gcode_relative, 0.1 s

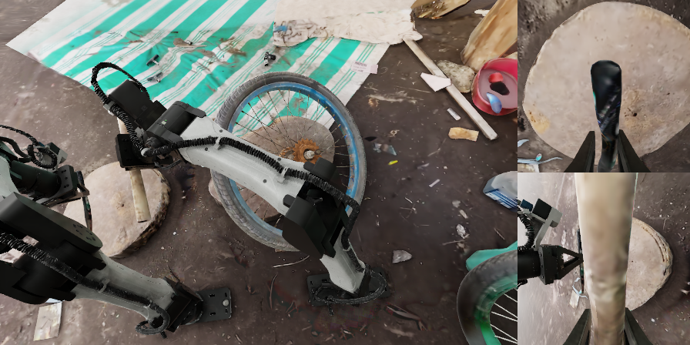R 309 271 238, 16 71 -69, 32 -70 -64, 28. L 291 447 144, 15 -8 -99, 27 -95 12, 21. Camera 7 2 711, 45 -2 -90, -12 -99 -4

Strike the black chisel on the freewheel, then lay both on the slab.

T1 G91 G1 X-0.7 Y2.5 Z-2.0 A-0.3 B0.3 C-0.1 S0.0
T2 G91 G1 X-2.1 Y2.9 Z-1.8 A-0.6 B0.3 C0.5 S0.0
